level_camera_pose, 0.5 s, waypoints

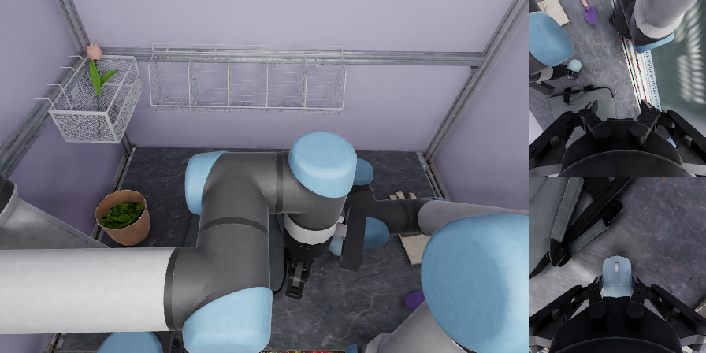R 219 816 461, -1 100 -1, 75 1 66, 52. L 79 542 241, 2 100 0, -28 1 -96, 85. Camera 862, 2 77 64, 100 -3 0
R555704365499600499575501566052 L520636310502600500472501404085

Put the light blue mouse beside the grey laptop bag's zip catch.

R553701371500600499585501552012
